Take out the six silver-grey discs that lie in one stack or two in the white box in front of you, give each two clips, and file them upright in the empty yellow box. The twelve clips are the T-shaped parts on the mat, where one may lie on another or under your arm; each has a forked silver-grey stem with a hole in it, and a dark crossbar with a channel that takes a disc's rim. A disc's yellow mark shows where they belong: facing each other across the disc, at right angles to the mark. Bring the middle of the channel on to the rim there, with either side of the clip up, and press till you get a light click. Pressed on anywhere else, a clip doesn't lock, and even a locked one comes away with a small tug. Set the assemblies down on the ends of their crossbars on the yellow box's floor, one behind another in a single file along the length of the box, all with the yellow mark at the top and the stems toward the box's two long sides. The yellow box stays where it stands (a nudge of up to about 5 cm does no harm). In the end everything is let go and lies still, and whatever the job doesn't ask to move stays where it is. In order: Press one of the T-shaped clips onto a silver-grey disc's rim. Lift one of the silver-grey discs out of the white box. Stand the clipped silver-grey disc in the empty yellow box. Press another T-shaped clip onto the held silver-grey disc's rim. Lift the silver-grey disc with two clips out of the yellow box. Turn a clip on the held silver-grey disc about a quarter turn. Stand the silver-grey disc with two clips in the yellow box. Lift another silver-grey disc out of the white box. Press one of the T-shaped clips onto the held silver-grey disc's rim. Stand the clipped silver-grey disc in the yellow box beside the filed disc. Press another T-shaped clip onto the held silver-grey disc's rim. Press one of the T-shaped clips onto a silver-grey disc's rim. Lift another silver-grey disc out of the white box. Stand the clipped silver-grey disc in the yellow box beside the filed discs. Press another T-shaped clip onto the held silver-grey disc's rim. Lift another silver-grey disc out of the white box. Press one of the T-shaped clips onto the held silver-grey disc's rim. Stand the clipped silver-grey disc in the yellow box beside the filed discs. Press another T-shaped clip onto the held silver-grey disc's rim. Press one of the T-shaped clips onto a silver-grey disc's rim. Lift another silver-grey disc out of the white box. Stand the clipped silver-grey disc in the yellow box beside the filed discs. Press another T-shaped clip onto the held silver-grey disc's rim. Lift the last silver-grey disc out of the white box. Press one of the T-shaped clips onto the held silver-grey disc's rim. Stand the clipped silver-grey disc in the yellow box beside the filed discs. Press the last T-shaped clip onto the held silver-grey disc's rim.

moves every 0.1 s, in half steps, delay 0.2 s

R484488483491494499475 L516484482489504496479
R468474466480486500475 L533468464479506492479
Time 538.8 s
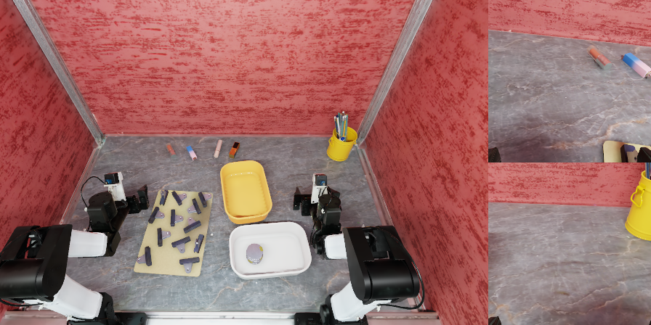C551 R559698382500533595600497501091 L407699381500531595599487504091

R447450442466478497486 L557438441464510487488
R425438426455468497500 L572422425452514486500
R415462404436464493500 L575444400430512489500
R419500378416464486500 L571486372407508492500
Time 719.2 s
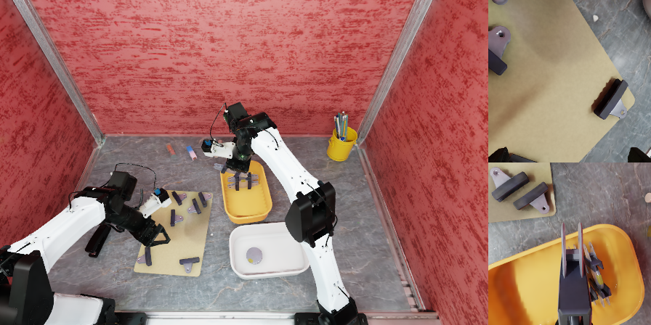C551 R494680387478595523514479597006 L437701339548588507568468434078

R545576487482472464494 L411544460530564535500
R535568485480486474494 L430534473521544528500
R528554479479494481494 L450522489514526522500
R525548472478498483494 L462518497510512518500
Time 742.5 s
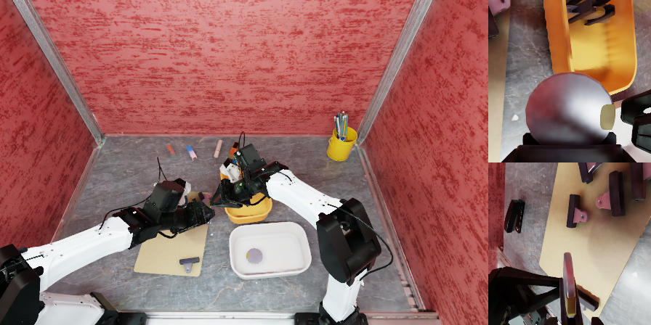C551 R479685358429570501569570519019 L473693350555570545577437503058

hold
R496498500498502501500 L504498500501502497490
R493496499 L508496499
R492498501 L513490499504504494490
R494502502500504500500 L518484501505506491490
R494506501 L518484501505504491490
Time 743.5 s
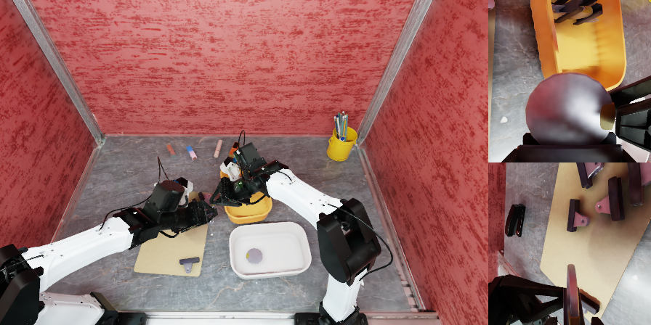C551 R479684359429570502569570518019 L475692350559567545575434500058

R494506496 L504496500
R497506497 L504496500
R498508496 L504496498
R501508497 L502496499
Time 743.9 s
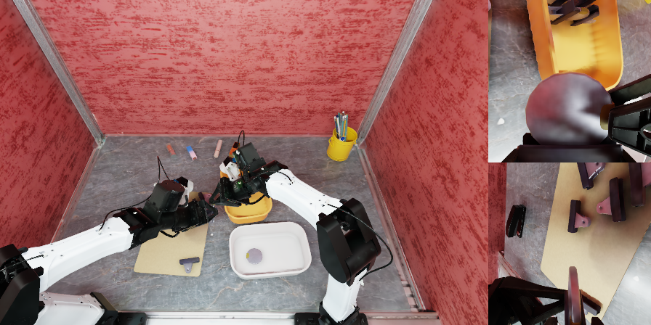C551 R478684359428570503569570518019 L476691350559566546575433500058

R501508497
R503508497
R503506497
R501504497
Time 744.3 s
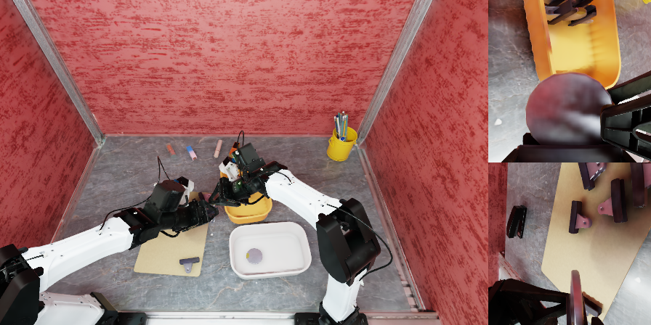C551 R478684359428570503569570518019 L476691350560566546574433499058

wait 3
L497500499
L497502499
hold
hold
R502500499499500498481 L497502499
R502500499499500498481 L497504499
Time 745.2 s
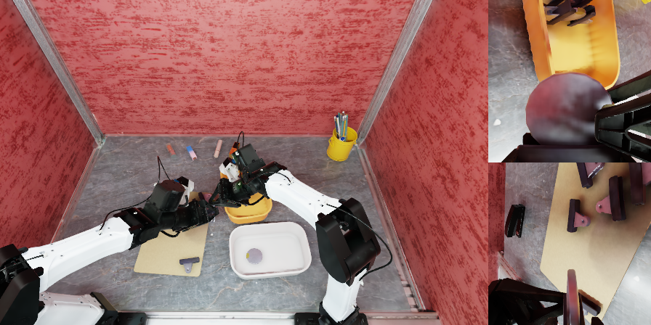C551 R478684359429570502569570518019 L476691350560565546574433499058

R502500499499500498494 L497504499
R502500499499500498494 L497504499
R502498499499500498494 L497502499
hold
hold
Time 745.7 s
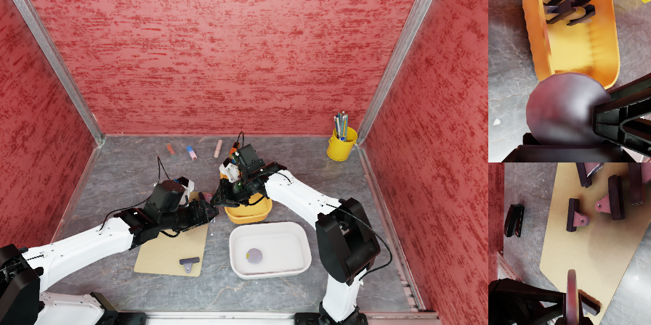C551 R478685359429570502569570517007 L476691350561565545574432499058

R501496502 L498500501499500503514
R499496503 L498500501499500503513
R499496503 L498500501499500503512
R497492503
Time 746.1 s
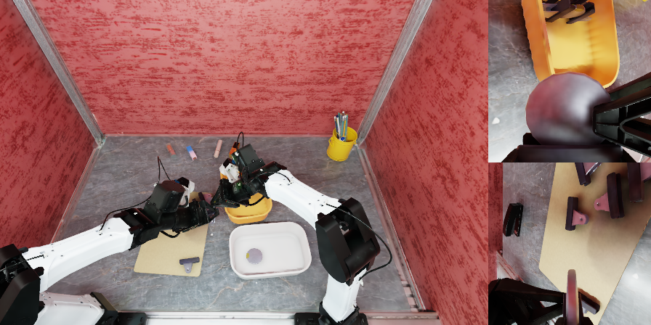C551 R478685358430571502570569517007 L477691350561565545573432499064

R495490504504500505494
R495490504504500505494
R495490504 L485482489
R496492502 L472466480
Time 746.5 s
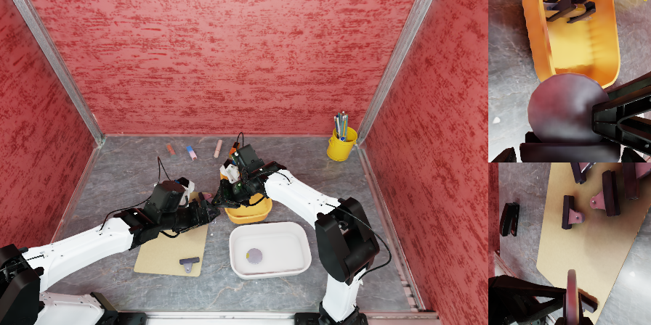C551 R479686358430572501571569516007 L476691349561566544574433499069

R496492502 L438462498508510523500
R498494501 L410470523511518545500
R502502499494498501494 L393514544502536575509
R506510498488496498494 L386560543489552596509
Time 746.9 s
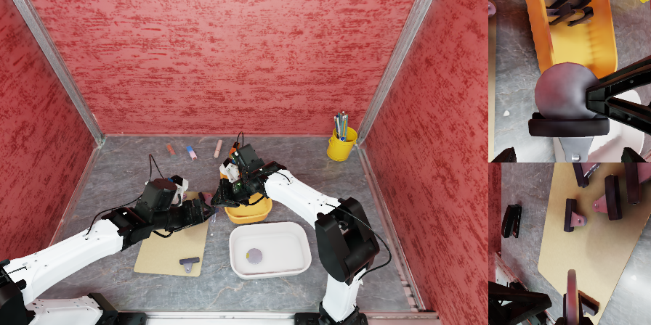C551 R478685359430571502570569517007 L471685349558566547576436496069

R504514498477494497494 L398608546475576609505
R501522497469490494494 L406628545467592612500
R499522487458488494494 L415622556461600602500
R501520476451488493494 L419610565457602592500
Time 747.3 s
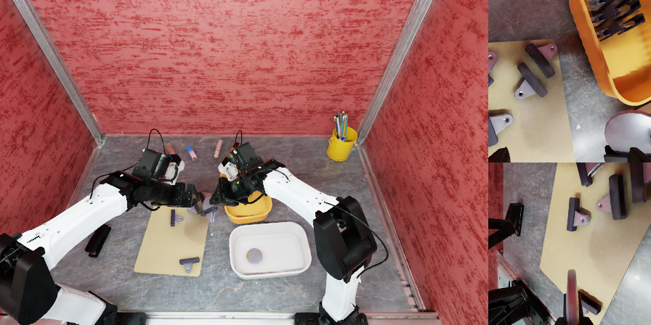C551 R477685360430571499570570517007 L457687364536586537593471477078

R499514472451490493494 L426592566453594572500
R497512477456492493494 L430582560447586560500
R503512481465494495494 L443566535455566541500
R506514484472496497494 L454552515462548527500
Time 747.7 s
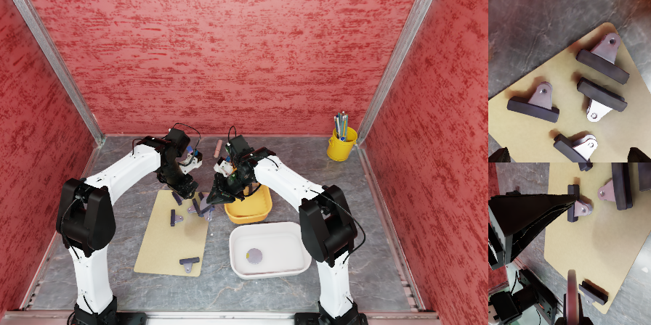C551 R474686361432571485571570509007 L449701382508599513579502439078

R510514483477498497494 L465536480468528518500
R510510487482500499494 L477524473475516513500
R509508490487500499494 L482524468478506509500
R509508490487500499494 L486524473482502508500
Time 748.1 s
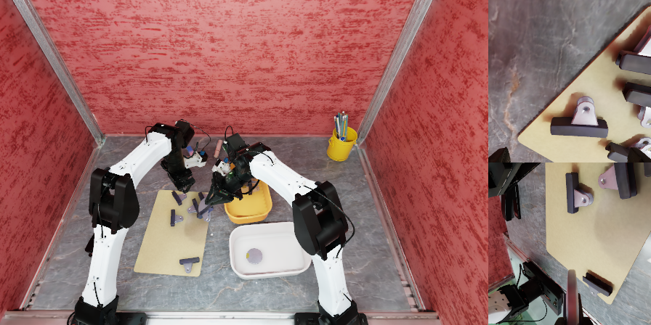C551 R474687360433571478572569504007 L444706391497600503562504422078

R509508492487500499494 L488528477483500505500
R509508492487500499494 L491532478483500505500
R506508493490500498494 L492528482486498504500
R504506494493498499494 L493518488491498504500
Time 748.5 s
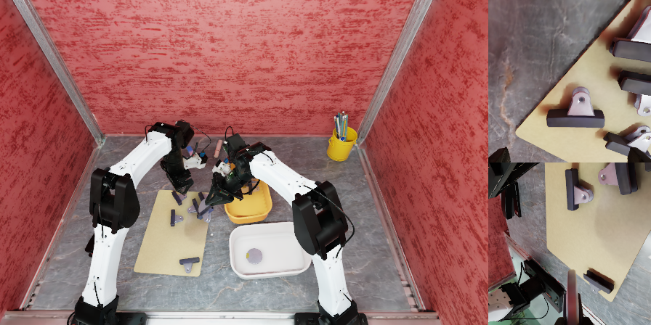C551 R474687359433570476572569502007 L443706390496600499560502420078

R500502496 L496504495
L497498497
hold
hold
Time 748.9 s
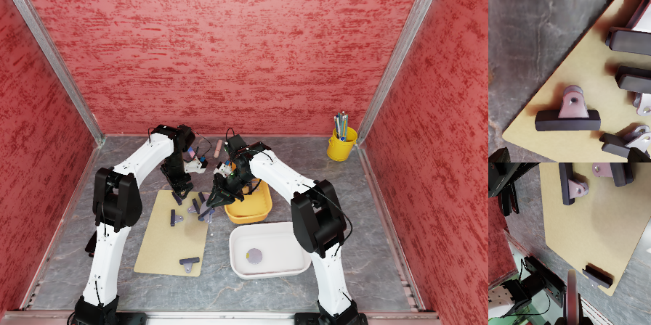C551 R475688359434570473572569500007 L443709387494600494560499420078

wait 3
L497516497
L491536495
L491552493
L492548501506500498500
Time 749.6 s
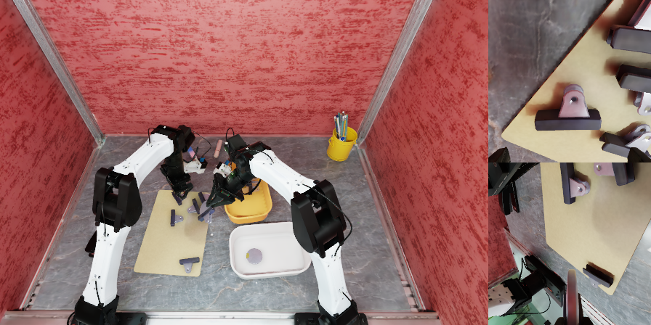C551 R475688359433570473572569500007 L442710387493600493560498420078

L499532513512500497500
L504522520514502496500
L507510521514502496500
L507504517511502495500
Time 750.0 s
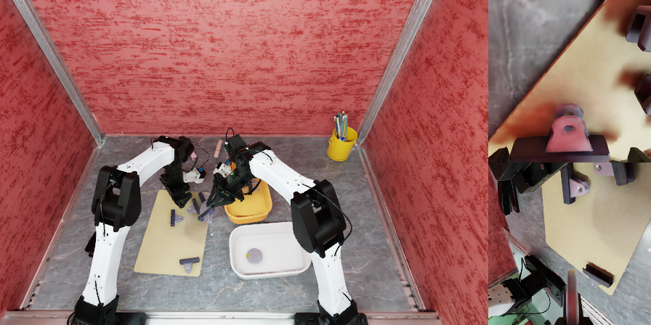C551 R475688359434570473572569500007 L440720384492599490561496421078

L507498510507502497500
L505496507
L503494503
L503494503
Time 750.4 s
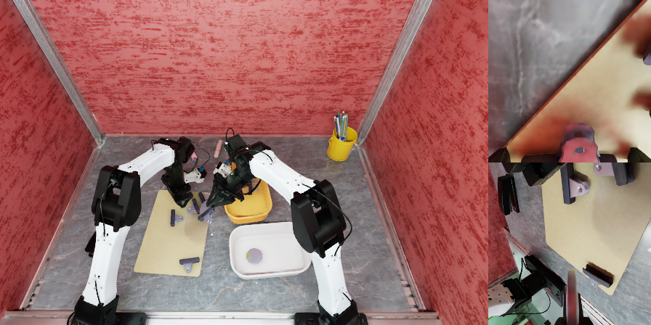C551 R475688359434570473572569500007 L441722386493600493561499421078

L503494503
L503494501
L503494501
L503494501
L503494501
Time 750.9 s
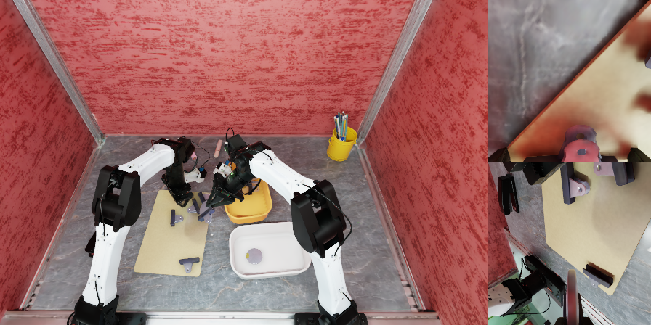C551 R475688359434570473572569500007 L441722387493600494561499421078

L503494501
L500494500
L500494500
L500494500
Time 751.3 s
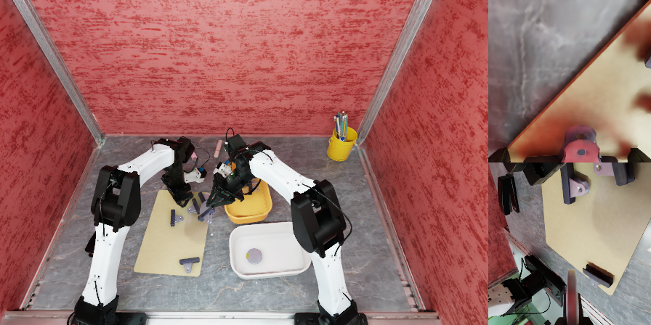C551 R475688359434570473572569500007 L441722387493600494561499421078

L501494502
L501494502
L501494502
L501494502
L501494502
L501494502
L501494502
L501496502
L501496502
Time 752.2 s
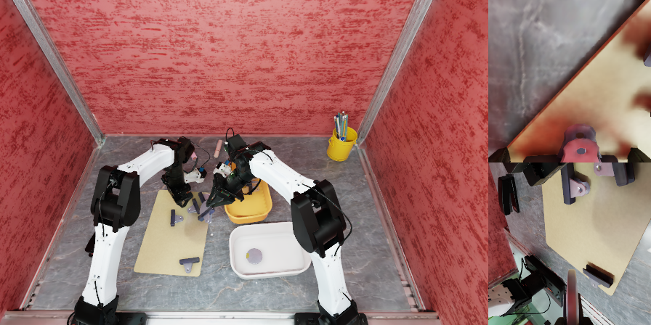C551 R475688359433570473572569500007 L441722387493600494560499420078

hold
hold
hold
hold
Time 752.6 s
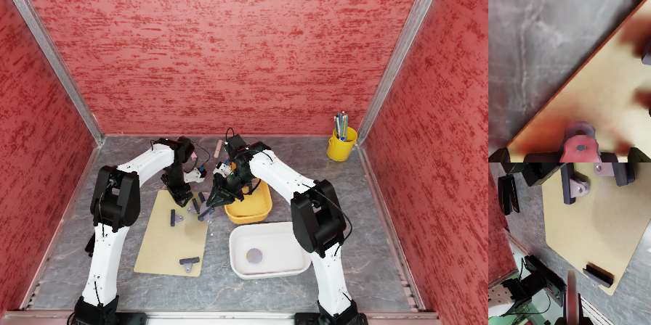C551 R475688359433570473572569500007 L441721387494600495560500420078

hold
L500500500500500500460
L500500500500500500460
L500500500500500500460
L500502500500500500460
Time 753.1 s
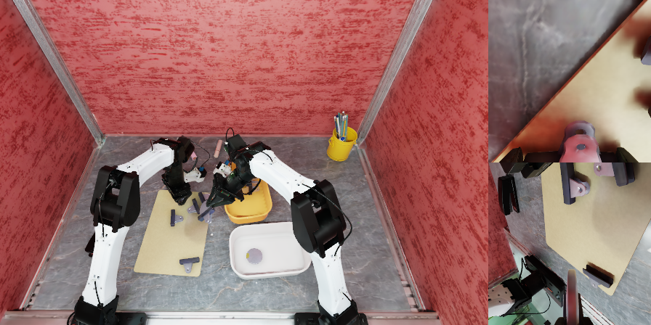C551 R475688359433570473572569500007 L441721387494600495560499420059

L500502500500500500460
L500502500500500500460
hold
hold
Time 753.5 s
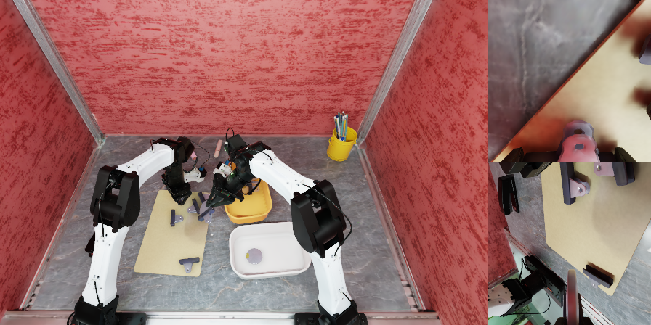C551 R475688359433570473572569500007 L441721387494600495560499420058

L504480505504498498490
R501500502501502502494 L507458510505496496490
L519432503505478487490
R500502500500504504494 L529416492504460479490
R502502499498504505494 L547422473497434462490
R503500497499504507494 L562436462491416449490
R501490497499504509494 L579450460480400437490
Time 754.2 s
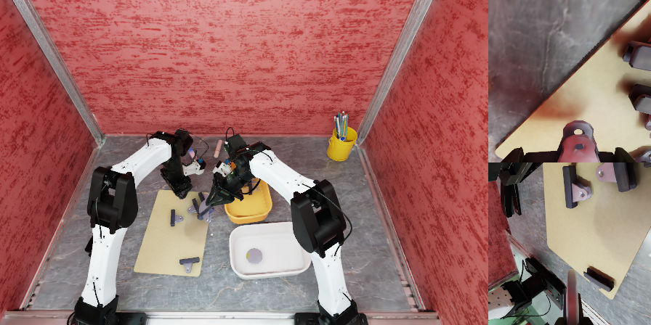C551 R474688360433569474572570501007 L443712388499600499568500426058

R498486496500502511494 L587460460469392428490
R498478494501502513494 L596458474461392423490
R499476492501502513494 L602454484459396420490
R500476489500502511494 L594452490458408427490
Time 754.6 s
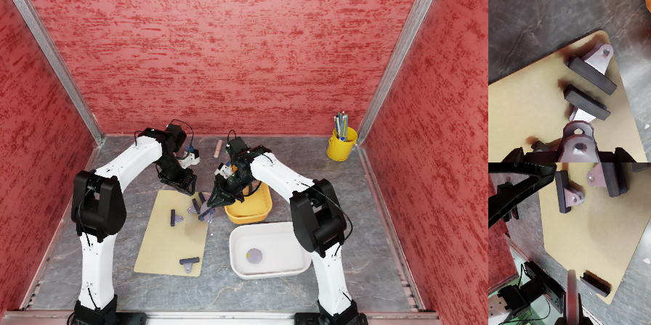C551 R475691361432569475571570499007 L452703381526596498590475463058

R502470488500502511494 L582454489457418436490
R501466491503500512494 L565462479463440450490
R501464491502500510494 L550472465471458462490
R500466489502500510494 L537482465481476476490
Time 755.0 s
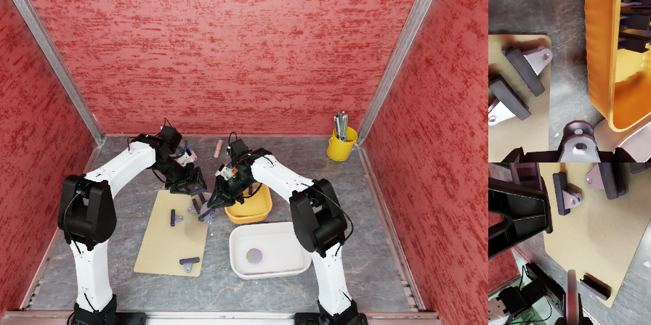C551 R475692361430567475570571497007 L464697376554584500584446511058

R502468488501500508494 L530488470488488483490
R500472489501500508494 L523494483494494487490
R499480494 L517500493496498491490
R501496497 L512504497497498493490
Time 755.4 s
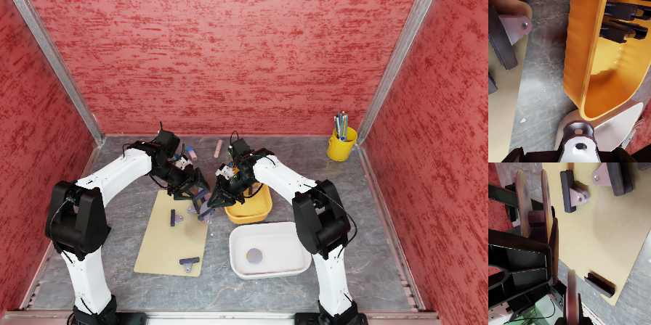C551 R475690360428565476568573498007 L468693371562579502575440527058

R502506499 L511504500497500493490
R502508499 L510504498497500493490
R500506500 L510504498497500493490
R500506500 L507506497
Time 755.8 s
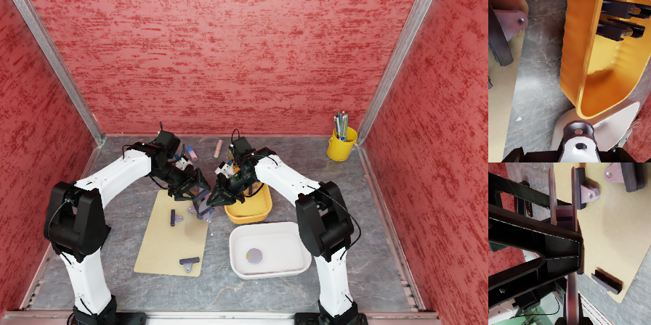C551 R475687359427564477566575498007 L468693370563578502574439528058

R500506500 L506506498
R500506500 L504504498
R500504500
R500504500
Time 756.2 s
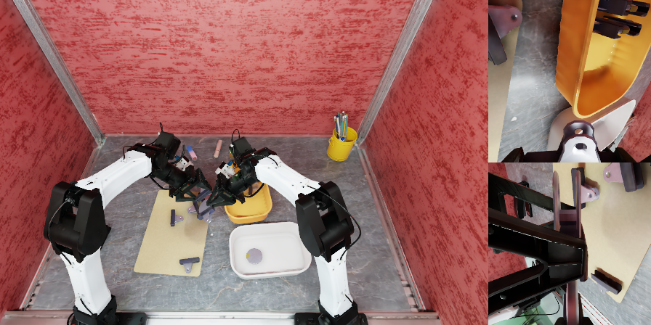C551 R475687359427564476566575498007 L469693370565576501573438529058

R500504500 L500504500
R498504501 L499504498
R500504500 L499504498
R500504500 L499504498
R501504502
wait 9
R499504503499502498494 L499504494497500503490
R500504504498504496494 L502506488493500505490
R499504507498506496494 L503506486493500505490
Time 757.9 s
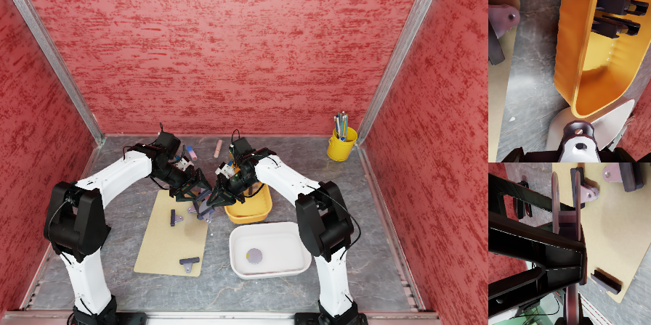C551 R475688359427564476566575498007 L470693370565576501572437529058

R499504509498506494494 L501506487492500506490
R499502509500506496494 L496506491493500505490
R499502509500506496494 L495506493495498504490
R499498509500506496494 L497504497
